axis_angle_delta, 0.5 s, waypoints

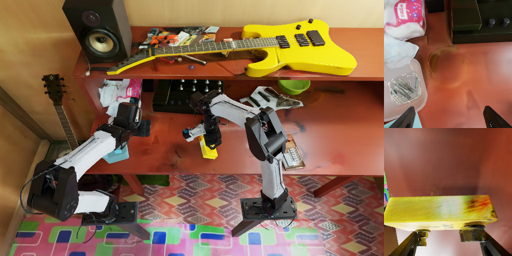R 278 -97 71, -12 -5 -99, 98 13 -13, 75. L 335 206 128, 64 -9 -76, -16 -99 -2, 83. Camera -184 -4 958, 51 -1 -86, -3 -100 0

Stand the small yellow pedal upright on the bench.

right position: -1.5 -13.5 1.4; rotation: -0.93 -0.29 -0.24 29.5; gripper: 3.4
left position: 11.1 -5.6 -3.8; rotation: -0.20 -0.96 0.19 10.5; gripper: 8.3
